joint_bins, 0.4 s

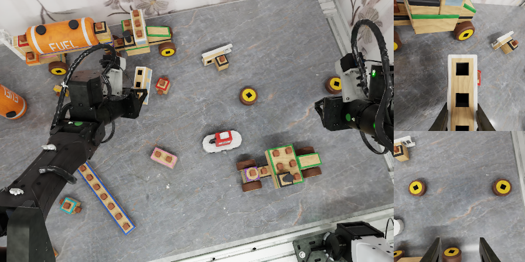R joints -8 72 55 -41 -4 -2, 317 -338 159, 53 0 -85, -7 -100 -4, 47. L joints -18 118 73 0 23 -9, 483 92 74, 52 -56 -64, -43 -82 37, 31. Camera 162 7 759, 26 -6 -96, -22 -98 0

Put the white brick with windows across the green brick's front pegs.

137 133 122 168 96 166 130 123 131 110 190 141 66 0
